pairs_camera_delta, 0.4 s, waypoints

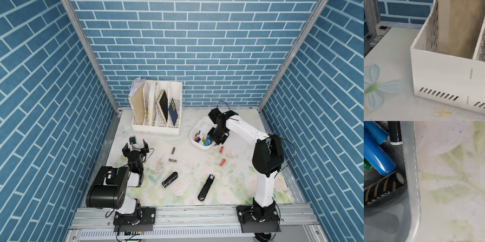R 191 134 909, -13 63 77, 79 53 -31, 24. L -273 130 885, -29 -62 73, 96 -20 21, 91. Camera 895, 1 -64 -77

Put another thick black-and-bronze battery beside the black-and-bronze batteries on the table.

R: position x=-76 y=-58 z=+42 rotation rx=+3.8 ry=-3.5 rz=+2.6 grip=-14 | L: position x=+0 y=+0 z=+0
